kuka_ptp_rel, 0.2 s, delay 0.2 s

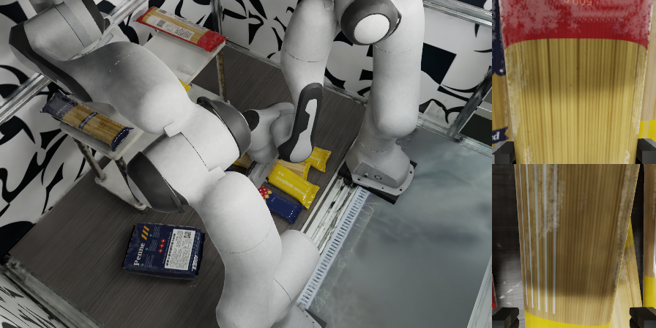R joints 26 14 13 -158 -15 154 97, 239 -94 49, -18 -22 -96, 5 -98 21, 77. L joints -7 21 -9 -77 -4 92 26, 621 124 431, -14 -9 -99, 6 -99 8, 75. Camera -109 516 1177, 32 -43 -84, -82 -57 -2

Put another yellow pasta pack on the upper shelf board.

R: PTP_REL {A1 0.17, A2 0.41, A3 -0.34, A4 0.00, A5 -0.37, A6 0.40, A7 0.22}
R: GRIP(77.3)
L: PTP_REL {A1 0.03, A2 0.36, A3 -0.02, A4 -1.64, A5 -0.12, A6 1.31, A7 0.10}
L: GRIP(67.9)
